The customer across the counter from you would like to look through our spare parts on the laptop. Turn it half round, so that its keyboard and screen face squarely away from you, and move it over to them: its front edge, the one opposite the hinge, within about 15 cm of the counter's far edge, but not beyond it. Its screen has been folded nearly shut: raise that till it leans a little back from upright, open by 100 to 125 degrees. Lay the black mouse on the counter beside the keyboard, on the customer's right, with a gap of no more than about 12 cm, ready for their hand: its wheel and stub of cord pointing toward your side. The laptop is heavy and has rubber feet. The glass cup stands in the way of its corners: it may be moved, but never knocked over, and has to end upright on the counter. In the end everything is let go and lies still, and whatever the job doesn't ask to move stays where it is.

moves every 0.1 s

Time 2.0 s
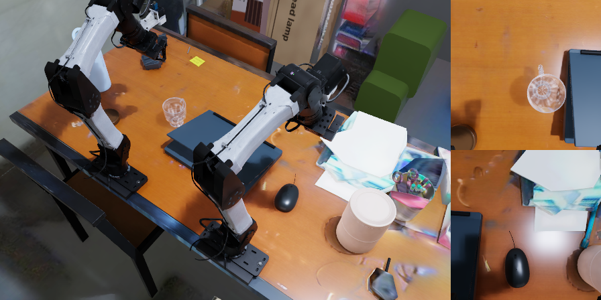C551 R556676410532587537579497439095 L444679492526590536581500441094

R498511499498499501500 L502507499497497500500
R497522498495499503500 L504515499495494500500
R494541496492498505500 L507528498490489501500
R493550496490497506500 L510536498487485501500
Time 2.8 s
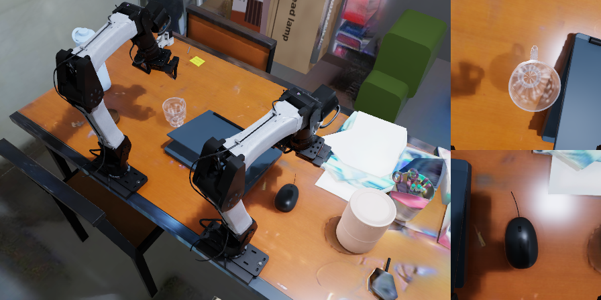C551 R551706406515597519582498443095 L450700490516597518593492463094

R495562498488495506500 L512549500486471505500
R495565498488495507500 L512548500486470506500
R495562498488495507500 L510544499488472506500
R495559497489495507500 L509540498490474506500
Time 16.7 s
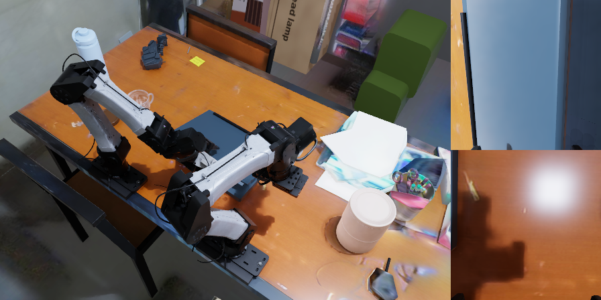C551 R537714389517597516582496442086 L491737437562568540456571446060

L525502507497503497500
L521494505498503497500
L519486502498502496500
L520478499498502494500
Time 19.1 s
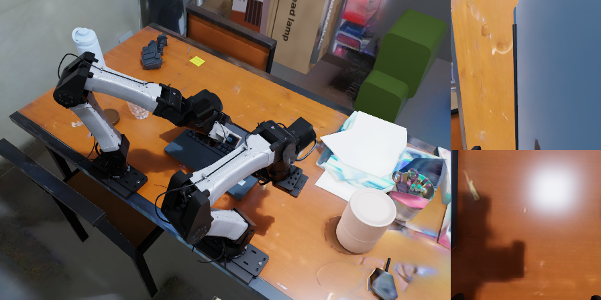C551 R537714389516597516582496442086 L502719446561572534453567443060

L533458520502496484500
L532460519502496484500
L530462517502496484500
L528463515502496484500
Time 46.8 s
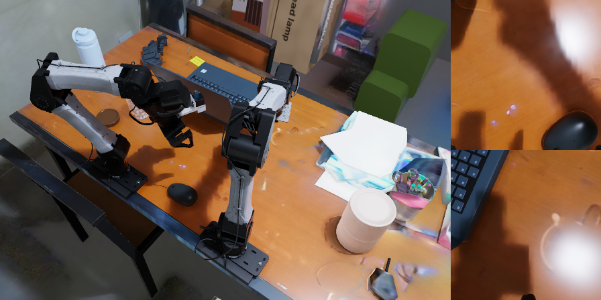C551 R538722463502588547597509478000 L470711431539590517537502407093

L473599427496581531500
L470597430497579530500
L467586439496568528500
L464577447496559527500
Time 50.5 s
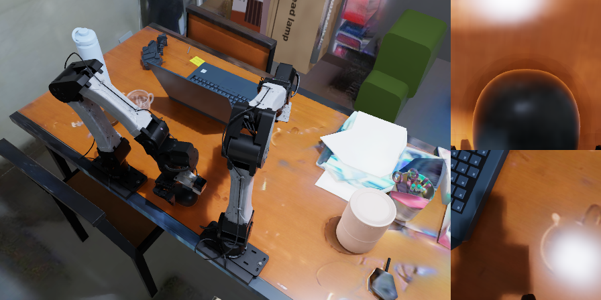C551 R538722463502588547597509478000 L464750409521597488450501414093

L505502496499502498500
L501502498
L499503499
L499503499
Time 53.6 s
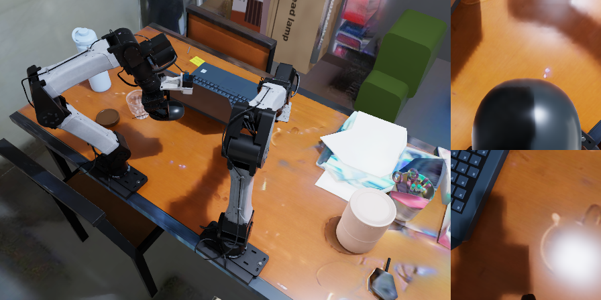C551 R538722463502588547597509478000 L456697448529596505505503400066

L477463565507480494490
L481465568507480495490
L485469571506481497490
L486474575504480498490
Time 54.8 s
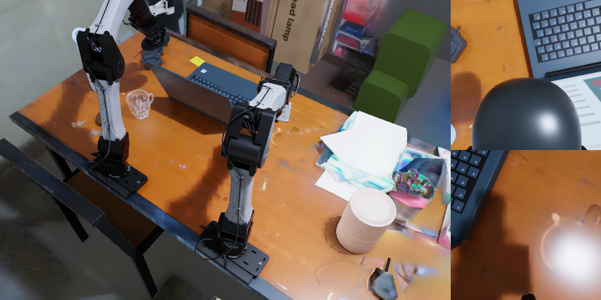C551 R538722463502588547597509478000 L442688525519595524570504429066

L495547564493486500490
L497554559494487501490
L499560553497490501490
L501561552501491501490
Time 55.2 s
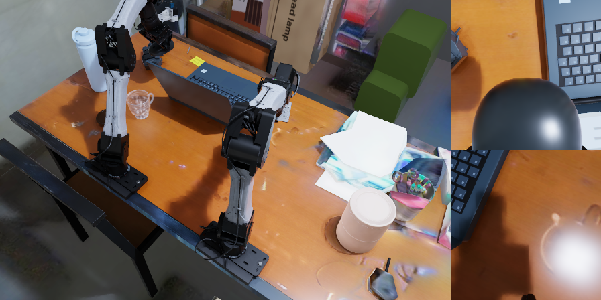C551 R538722463502588547597509478000 L443708542516597516576498435066

L503564550503493500490
L504570548504494500490
L504575541504495500490
L504575535504495500490
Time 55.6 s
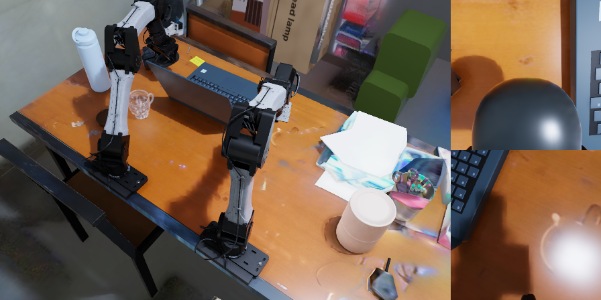C551 R538722463502588547597509478000 L445730551515598515578497438066

L503563529505496500490
L503552527506496500490
L502537522506496500490
L502528517505497500490
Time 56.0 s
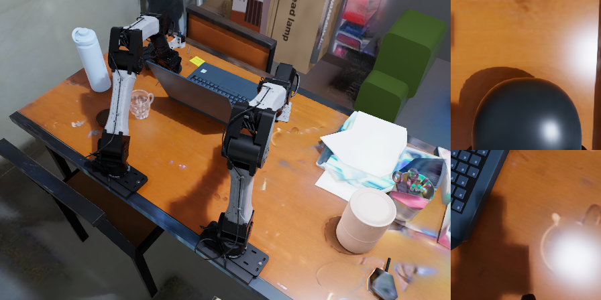C551 R538722463502588547597509478000 L446746556515597517579498439066

L501517512504497500490
L500511509503498500490
L499509506502498501490
L498508505
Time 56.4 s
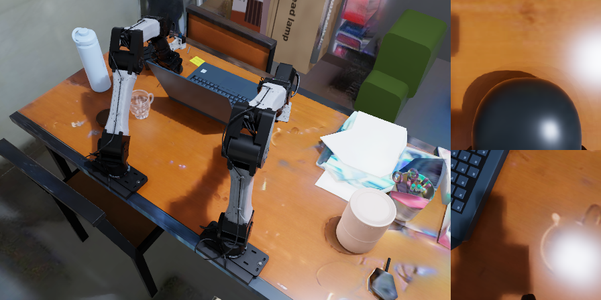C551 R538722463502588547597509478000 L446748558516597520579499439066

L498507504
L498507503
L498507502
L499506501
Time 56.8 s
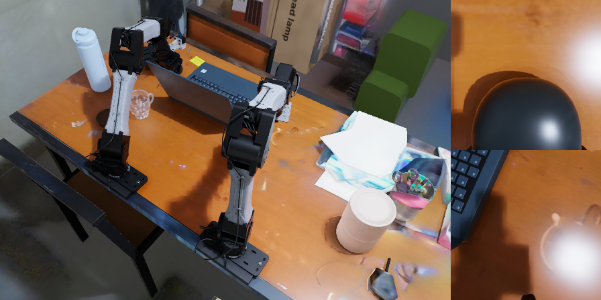C551 R538722463502588547597509478000 L446749559515597521580500440066

L499504500
L499502500
hold
hold
hold
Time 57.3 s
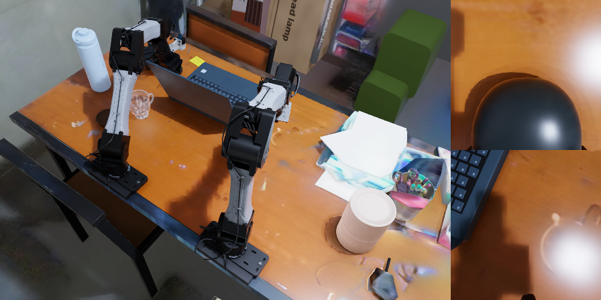C551 R538722463502588547597509478000 L446749559515597521581500441066

L500500500500500500517
L500500500500500500517
L500499500500500500512
hold
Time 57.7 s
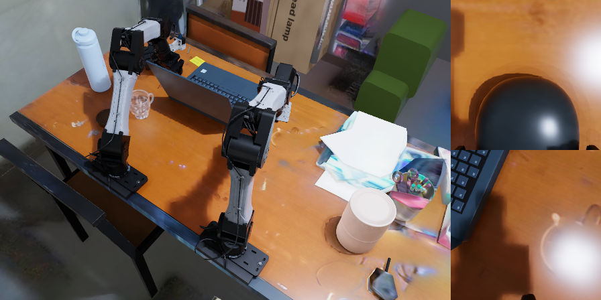C551 R538722463502588547597509478000 L446749559515597521581501441081

L499489497
L497480495
L493463491
L490446489
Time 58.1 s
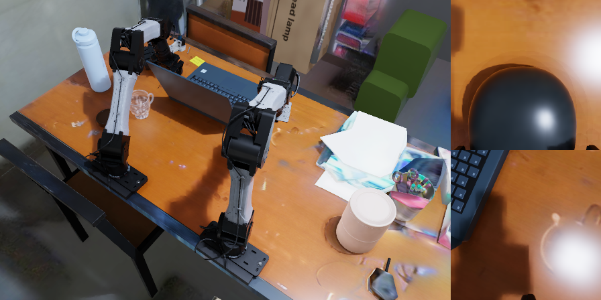C551 R538722463502588547597509478000 L445749556514598517581499441081

L485431490
L482420491505500499500
L481427492505500498500
L482440490503501499500
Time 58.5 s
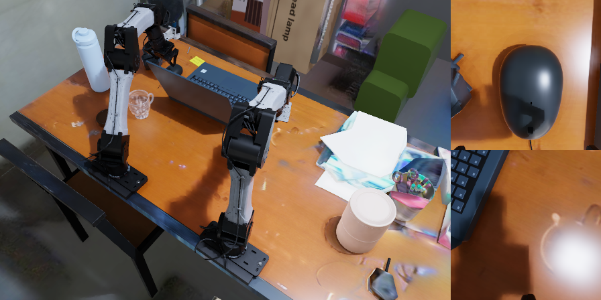C551 R538722463502588547597509478000 L441733555514597520581500442081

L489461490
L495475490
L498480492
L498479496502502498500
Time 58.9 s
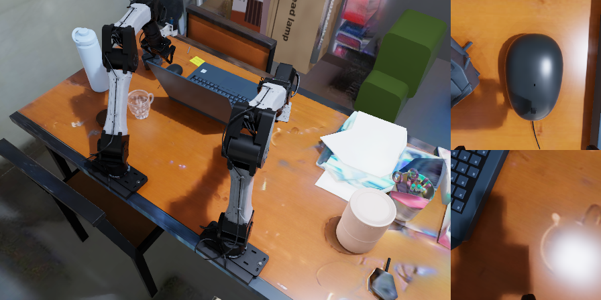C551 R538722463502588547597509478000 L440730553513598518581500442081

L498479497503501498500
L499479498503501498500
L499480499503501498500
L499484500503501499500
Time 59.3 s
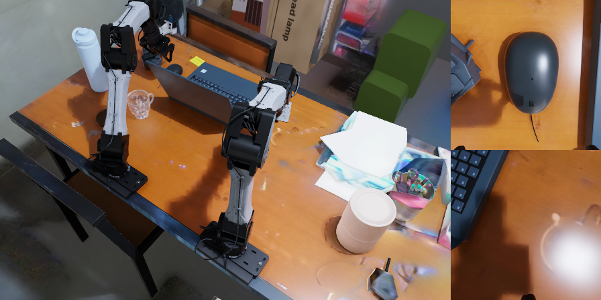C551 R538722463502588547597509478000 L439726553514597519581500441081

L500491501
L500498501
hold
L500502501
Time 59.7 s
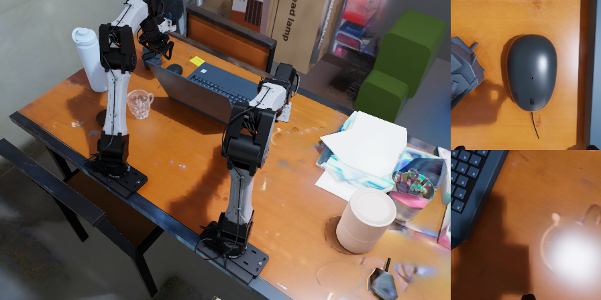C551 R538722463502588547597509478000 L439724553515597520580500440081

L500502501
L500502501
L500502501
L500502501
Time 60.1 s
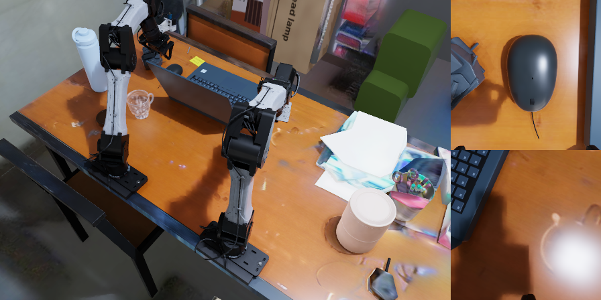C551 R538722463502588547597509478000 L439724553515597521580500440081

L500502501
L500503500
L500503500
L500503500
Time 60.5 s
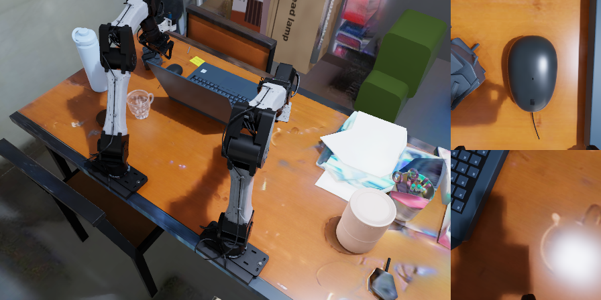C551 R538722463502588547597509478000 L439724553515597521580500440081

L500503500
L500503500
L500503500
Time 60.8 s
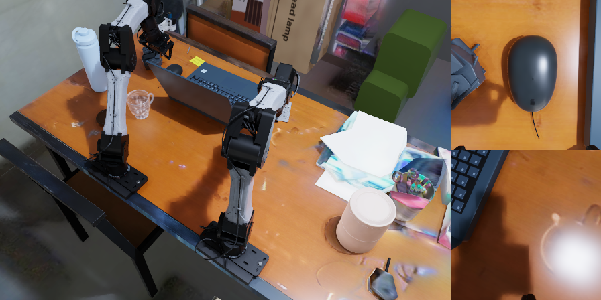C551 R538722463502588547597509478000 L439724553515597521580500440081

L500503500
L500503500
L500503500
L500503500
L500503500
L500503500
L500503500
L500503500
L500503500
L500503499
L500502499
L500503499
done
